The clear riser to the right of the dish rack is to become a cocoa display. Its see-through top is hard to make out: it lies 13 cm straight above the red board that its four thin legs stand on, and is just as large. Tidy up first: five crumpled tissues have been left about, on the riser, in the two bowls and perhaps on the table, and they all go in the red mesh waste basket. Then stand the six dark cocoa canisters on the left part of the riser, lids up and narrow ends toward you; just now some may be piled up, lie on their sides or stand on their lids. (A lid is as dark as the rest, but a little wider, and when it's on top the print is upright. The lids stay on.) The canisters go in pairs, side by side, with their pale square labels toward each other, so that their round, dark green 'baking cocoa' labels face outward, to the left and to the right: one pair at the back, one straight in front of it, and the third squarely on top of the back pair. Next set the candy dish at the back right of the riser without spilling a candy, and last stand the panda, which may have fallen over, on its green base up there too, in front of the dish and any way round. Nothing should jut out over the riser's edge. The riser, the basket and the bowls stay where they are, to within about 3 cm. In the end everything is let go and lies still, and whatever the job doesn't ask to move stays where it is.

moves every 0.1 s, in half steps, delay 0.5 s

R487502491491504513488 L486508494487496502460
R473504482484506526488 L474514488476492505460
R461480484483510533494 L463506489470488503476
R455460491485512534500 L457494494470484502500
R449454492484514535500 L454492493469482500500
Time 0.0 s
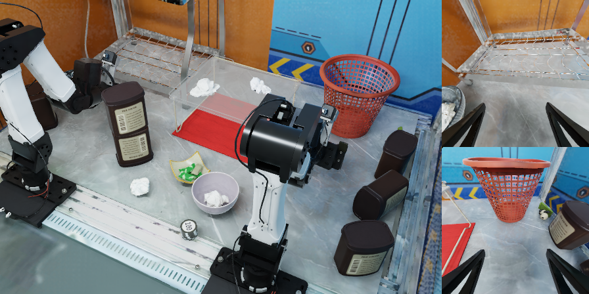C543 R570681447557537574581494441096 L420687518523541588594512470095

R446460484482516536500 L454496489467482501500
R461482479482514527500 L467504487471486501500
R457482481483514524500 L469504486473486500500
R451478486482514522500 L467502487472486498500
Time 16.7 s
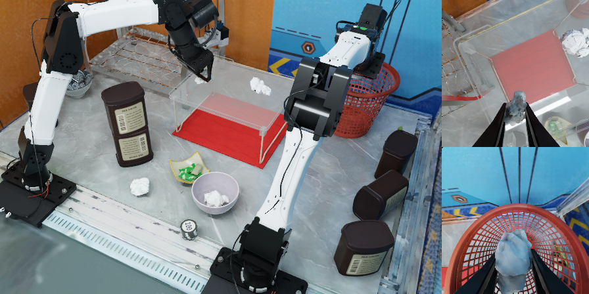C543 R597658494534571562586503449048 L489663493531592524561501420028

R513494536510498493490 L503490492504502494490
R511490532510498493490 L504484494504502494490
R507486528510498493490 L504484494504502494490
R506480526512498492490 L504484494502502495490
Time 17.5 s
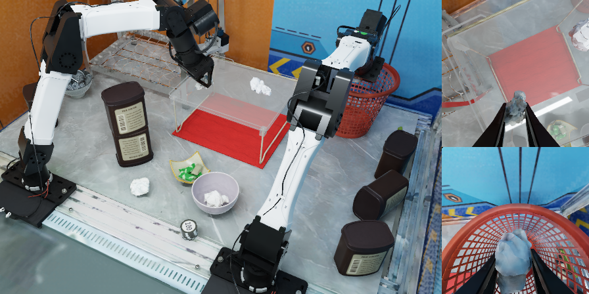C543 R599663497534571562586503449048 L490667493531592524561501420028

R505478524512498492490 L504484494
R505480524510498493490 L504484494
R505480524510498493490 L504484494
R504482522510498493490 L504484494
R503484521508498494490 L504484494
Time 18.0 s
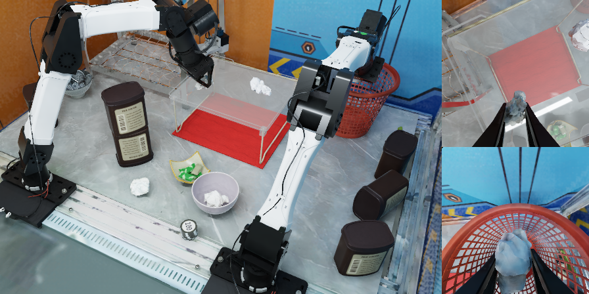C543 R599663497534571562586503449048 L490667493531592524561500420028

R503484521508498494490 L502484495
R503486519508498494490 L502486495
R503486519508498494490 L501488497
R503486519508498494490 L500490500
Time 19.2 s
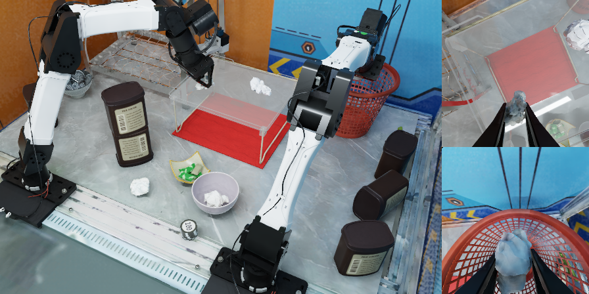C543 R599661499535569564586503449048 L490666491532592524560500420028

R502494513 L499492503
R503494510 L499494503
R502496508
R502496508
R502496508501498497531 L499498503503498501530
R502496508502498499531 L499498503503498501530
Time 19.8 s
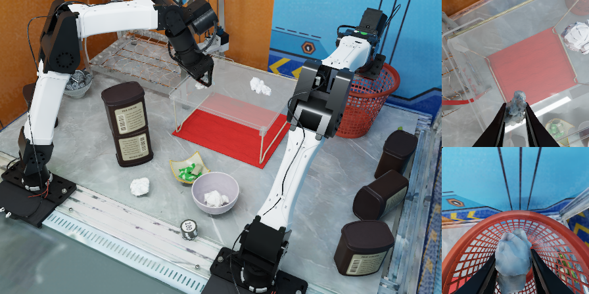C543 R600661499535568564586503450048 L490665491533591524560499420028

R500496509502498499527 L499498503502498499525
R499498507
R488484488497498499500 L483478493499498503500
R478470469496498500500 L467458483497498508500
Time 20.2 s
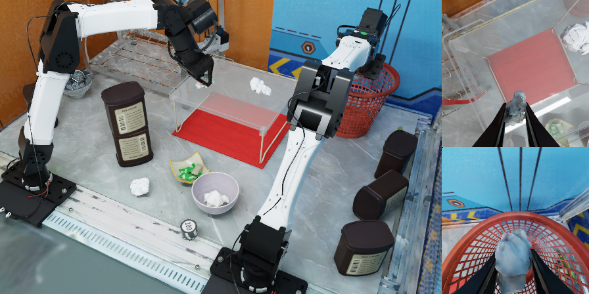C543 R600661499535568565586503450049 L490665491533591524560499420030

R448448443487488502500 L455420476498500505500
R423418420482480500500 L453384472500500500500
R407402430484472499500 L439390481505498496500
R400412442485468496500 L427414487505496493500
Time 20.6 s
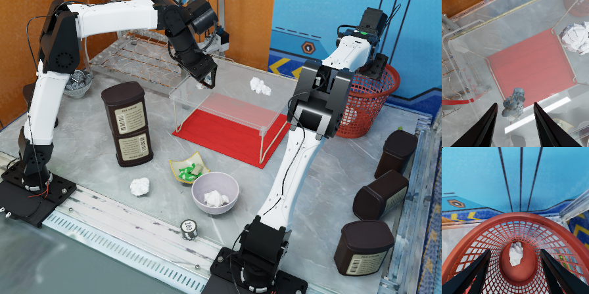C543 R600661499535568565587503450077 L490665491534591524560499420057

R394446456482464500500 L417448494503496496500
R391478464479464502500 L412480503502492499500
R396488464479464502500 L409498514500488500500
R400482464480466501500 L407506515502488499500
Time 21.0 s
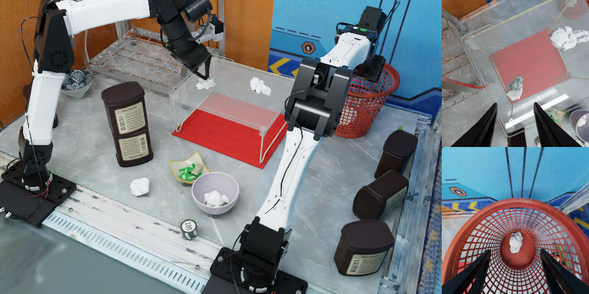C543 R595657492531573561589501454077 L486653488534591525559499420057

R427476469487474500500 L443500515503492496500
R428474471489474501500 L445496516505492496500
R426470472489474501500 L444498517505490496500
R414464471489470501500 L421508516503486496500
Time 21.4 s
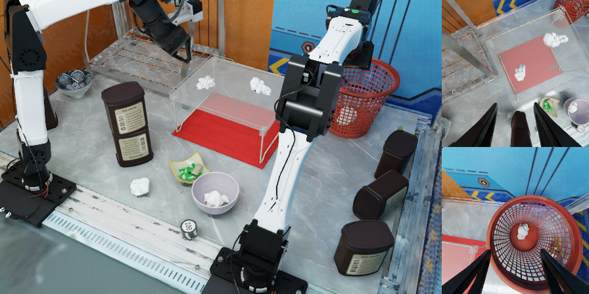C543 R581649487522577560595497468077 L473642486538588528561499421057

R426460476494474501500 L438502515503488496500
R425456474496472500500 L438500515503488496500
R426458472496472500500 L436502516503486496500
R416460470493468499500 L418512516502482499500
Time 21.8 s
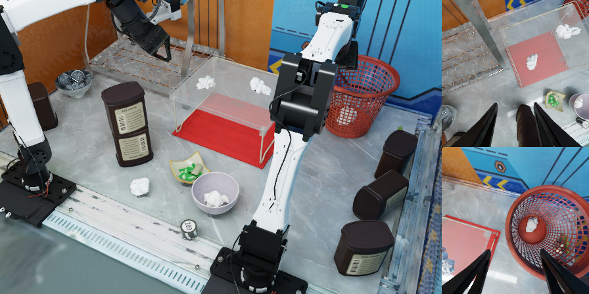C543 R571651484514582555598496481077 L461641486537587531565499424057

R430460474496474500500 L439506512502486499500
R428462475496472500500 L442504513503486496500
R429464473494472501500 L436506514503484496500
R419466471492468502500 L416512515502478499500
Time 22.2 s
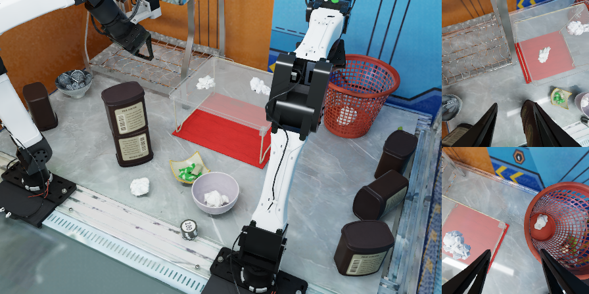C543 R562650483506586551600496494077 L449641487537586535570499428057

R432468475494474501500 L439506512502484499500
R430480476494472501500 L441504511504484498500
R429490479492472502500 L435510512502480499500
R426492481492470502500 L422514514500476500500
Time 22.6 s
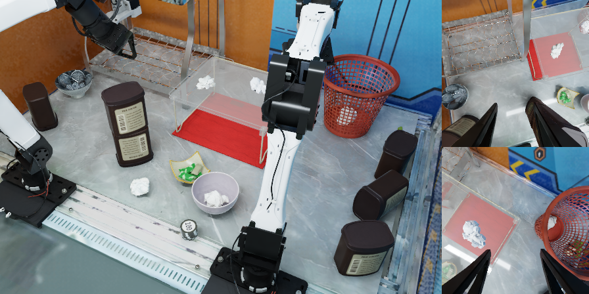C543 R552649481500588548600496507077 L437641488535585540576499435057

R437490484495474503500 L444506512502482499500
R447502492495478503500 L454506511500484500500
R456514497495482503500 L461512508498486501500
R458520501493484504500 L458512510498486501500
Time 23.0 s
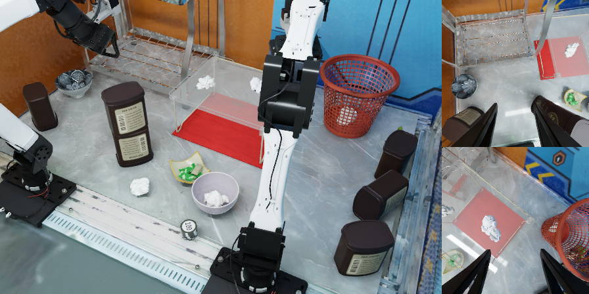C543 R542646480494589545598496521077 L424641489531583546583500444057

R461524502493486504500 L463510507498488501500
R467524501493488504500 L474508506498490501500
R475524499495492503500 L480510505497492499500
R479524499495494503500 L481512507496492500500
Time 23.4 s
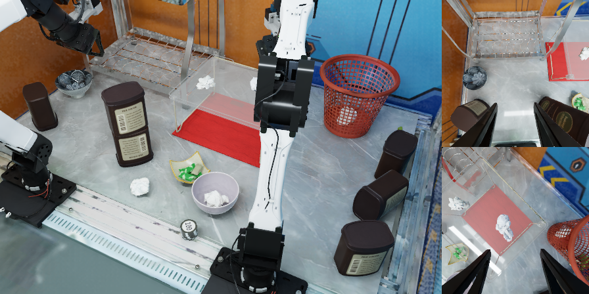C543 R535646479489590543595496532078 L415641490527582551588500453057

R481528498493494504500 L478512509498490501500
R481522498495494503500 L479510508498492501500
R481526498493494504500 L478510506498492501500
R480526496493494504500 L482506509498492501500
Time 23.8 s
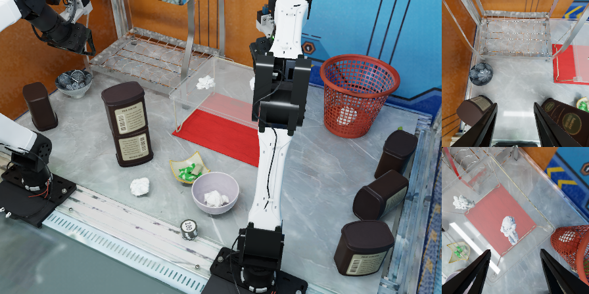C543 R532648480487590541593497536078 L410641490525581553591500458057

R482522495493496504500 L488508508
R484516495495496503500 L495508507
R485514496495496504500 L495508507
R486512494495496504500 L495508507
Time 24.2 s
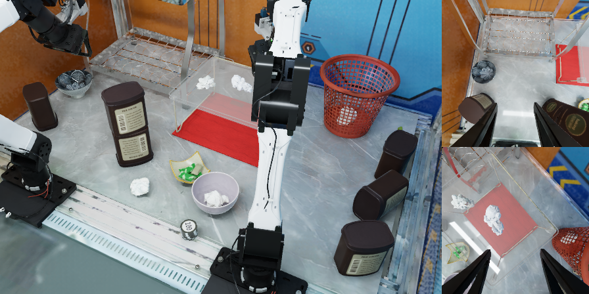C543 R531650481487590541593497537078 L407641490523581554592500461057

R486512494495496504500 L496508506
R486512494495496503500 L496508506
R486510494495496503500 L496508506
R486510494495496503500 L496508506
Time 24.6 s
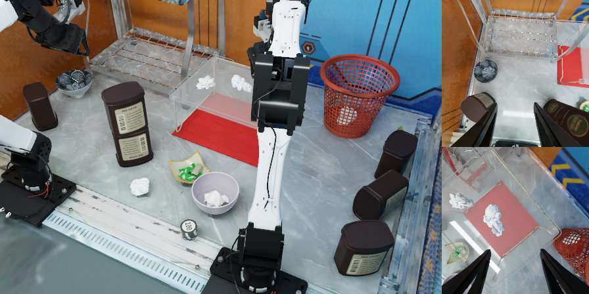C543 R530651481487591540593497537078 L406641491522581555593500463057

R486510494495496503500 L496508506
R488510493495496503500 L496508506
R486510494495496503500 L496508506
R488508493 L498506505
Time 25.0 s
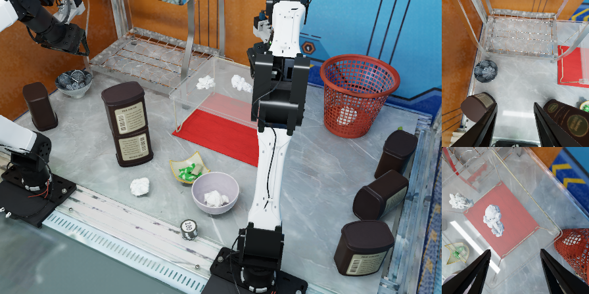C543 R530652481486591540593498537078 L406641491522581555593500463057

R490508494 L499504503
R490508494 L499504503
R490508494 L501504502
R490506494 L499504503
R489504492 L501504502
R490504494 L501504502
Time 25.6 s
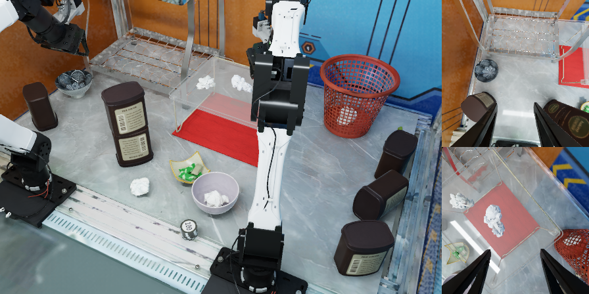C543 R530652481486591539593498538078 L406642491521581555593500464057

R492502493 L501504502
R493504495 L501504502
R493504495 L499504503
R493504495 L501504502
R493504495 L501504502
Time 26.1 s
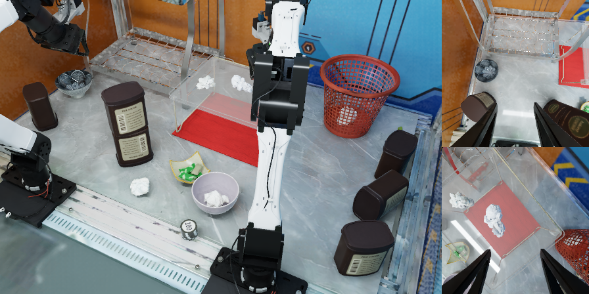C543 R530653481486591539592498538078 L406642491521581554593500464057

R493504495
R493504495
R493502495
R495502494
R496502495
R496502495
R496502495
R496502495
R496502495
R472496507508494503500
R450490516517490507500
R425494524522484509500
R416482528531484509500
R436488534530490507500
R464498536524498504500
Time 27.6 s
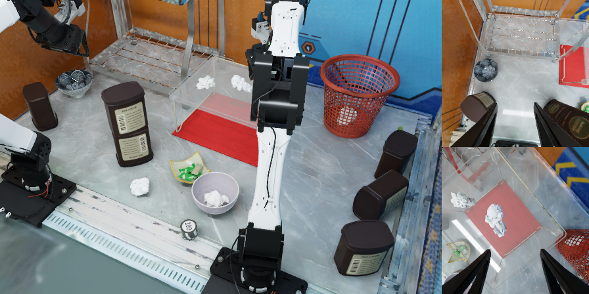C543 R529653481485591538592499539078 L406642491521582554593500464057

R487506537519504502500
R499500530514506502500
R498506523512506501500
R496510520507506501500
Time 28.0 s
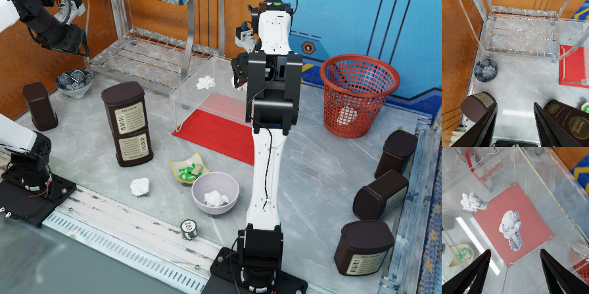C543 R516660482477589539587501549078 L406642491521582554593500464057

R495516516504504500500
R496514515504504500500
R500516513
R501520511
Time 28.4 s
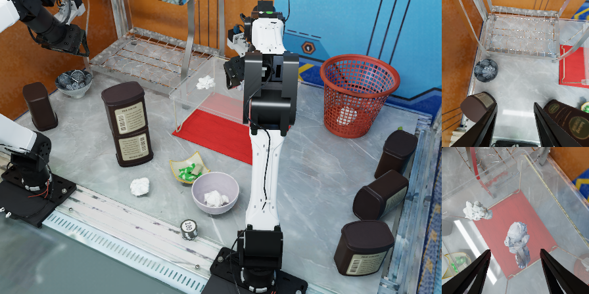C543 R514663486476587544587499549078 L406642491521582554593500464057

R501520511500506500500
R500520509
R500522509498506501500
R502518508
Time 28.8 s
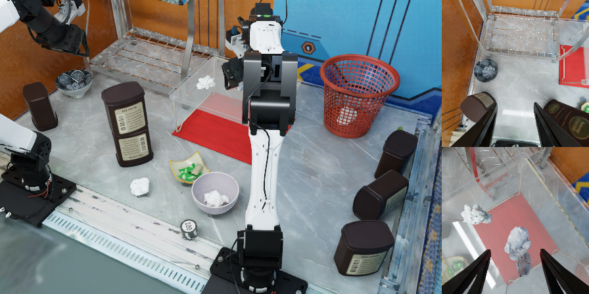C543 R513664487476586545587499550078 L406642491521582554593500464057

R504514507
R503508505
R503504505
R503502505
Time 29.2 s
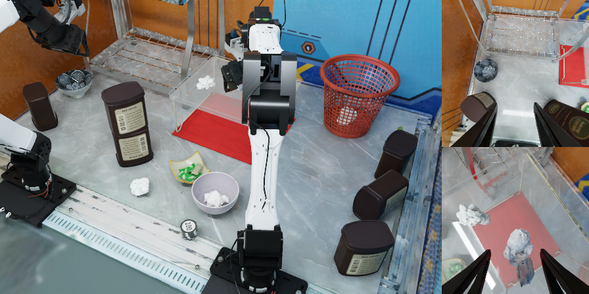C543 R512667487476586544587499550078 L406642491521582554593500464057

R503502505
R503502505
R503502505
R503502505
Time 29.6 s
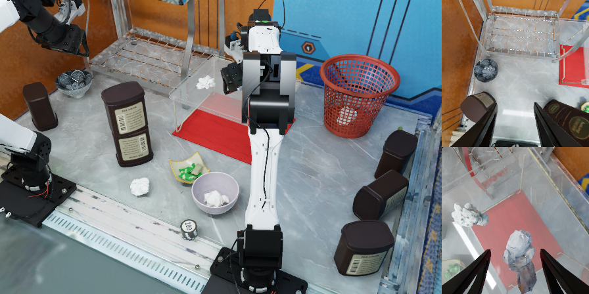C543 R512668487476587543587500549078 L406642491521582554593500464057

R503502505
R503502505
R503502505
R504502505
R504504503
R504504500
R504504500
R504502500
R504502500
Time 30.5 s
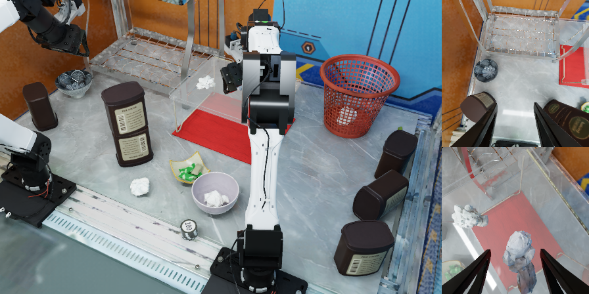C543 R512668488475586544587500549078 L406642491521582554593500464057

R504502500
R504502500
R504502500
R504502500
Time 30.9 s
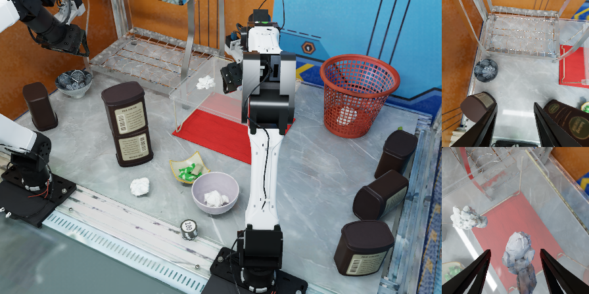C543 R512668488476586545588500548078 L406642491521582554593500464057

R504502500
R504502498
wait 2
R504502498499500498460
R504502498499500498460
R503502496499500498460
R505504496497500499460
R505504496496500497466
R505504496497500499467
R504504494497500499467
R504504494497500499467
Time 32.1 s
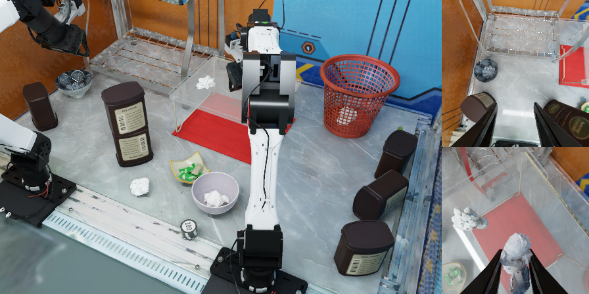C543 R512668489475586545588500548036 L406642491521582554593500464057

R505504496
R505504496
R505504496
R505504496
R505504496
R505504496
R506484481493500499490
R508464467488500499490
R521424465493506499490
R529386472502512499490
R564378489513526500490
R597384497518538500490
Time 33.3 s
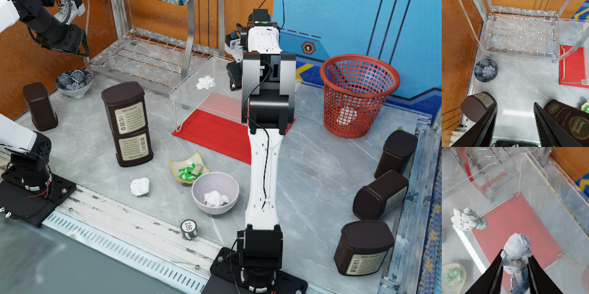C543 R512668489475586545588500548034 L406642491521582554593500464057

R610408497519544502490
R606420502521542501490
R584428503522536500490
R580428508524534499490
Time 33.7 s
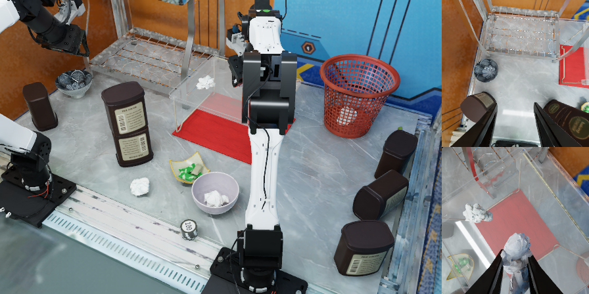C543 R514661485478588542589501545034 L406642491521582554593500464057

R583428510526534498490
R584430512526534498490
R589430514528534498490
R590428516529534499490
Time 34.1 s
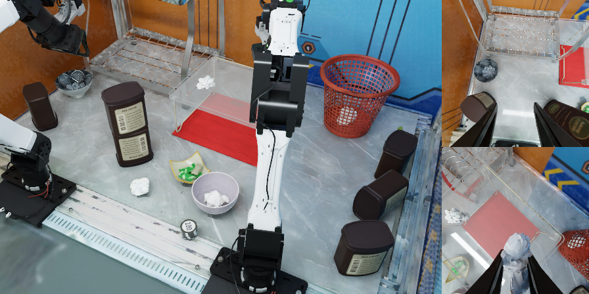C543 R531654485488587548597499525034 L406642491521582554593500464057

R588428517530532497490
R592430519530534497490
R594436523530534497490
R592442524530534497490
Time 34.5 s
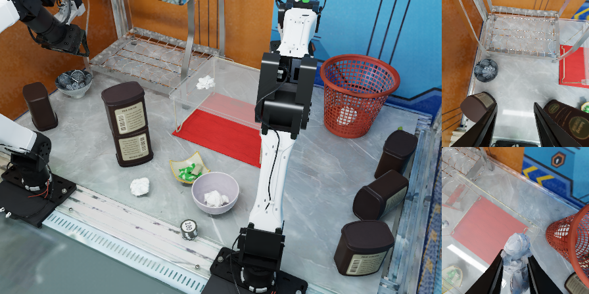C543 R544652486497586552600498509034 L406642491521582554593500464057

R597454526530534497490
R601466528528534498490
R602470530528532498490
R603476532529532495490
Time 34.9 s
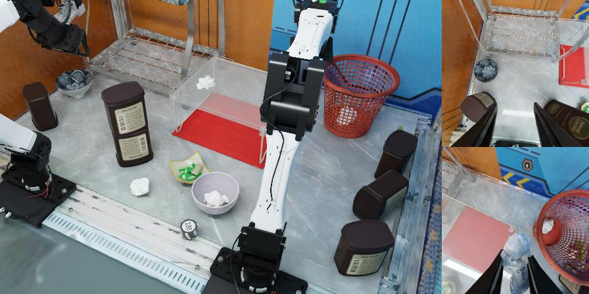C543 R557648486507582556600497492034 L406642491521582554593500464057

R600476531530532494490
R598478532530530494490
R592494537529528495490
R586512540525524497490
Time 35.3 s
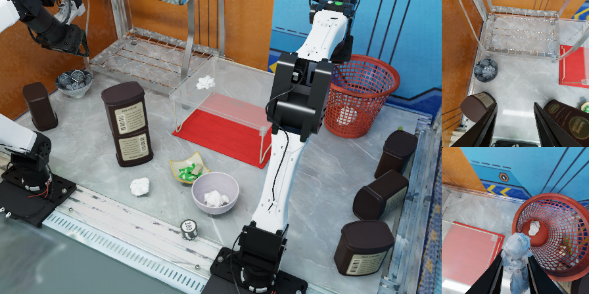C543 R571647487517578561597498475034 L406642491521582554593500464057

R576516541522520496490
R554500533520514495490
R540492532517508494490
R531486532517506494490
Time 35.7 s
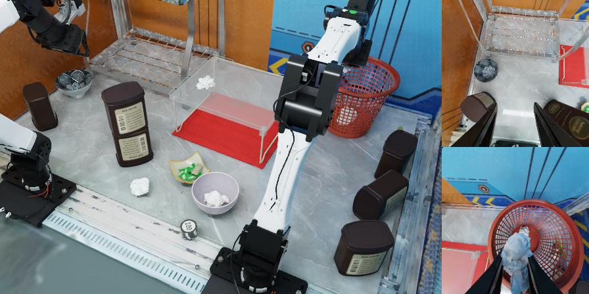C543 R585648490527573563592500461034 L406642491521582554593500464057

R528486533515504495490
R527486531515504495490
R525478528515502495490
R523472524514502493490
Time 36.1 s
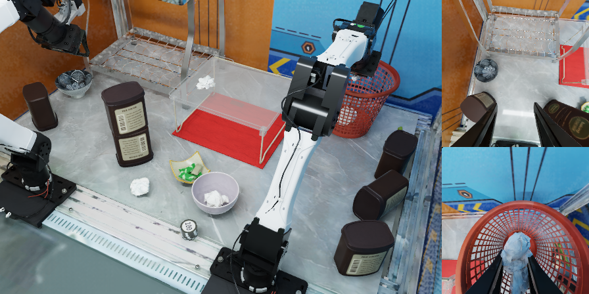C543 R594657493532571562588502453034 L406642491521582554593500464057

R523470524514502493490
R523470524514502493490
R523474524513502494490
R521478525513502494490
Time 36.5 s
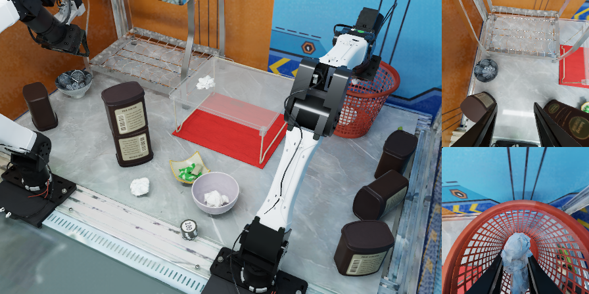C543 R595662496532572562588502452034 L406642491521582554593500464057

R520474522513502494490
R517472516513502494490
R516464514513502494490
R516462514514502493490
